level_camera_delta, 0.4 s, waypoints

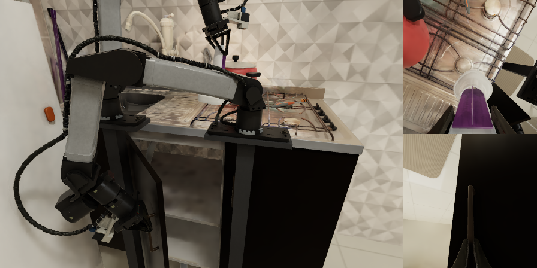R -145 473 452, 52 84 11, -21 0 98, 8. L 69 43 773, 33 94 1, 21 -6 -98, 46. Camera 703, 0 40 92, 100 0 0

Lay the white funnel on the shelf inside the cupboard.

R500500500500498501494 L497492501501499501473
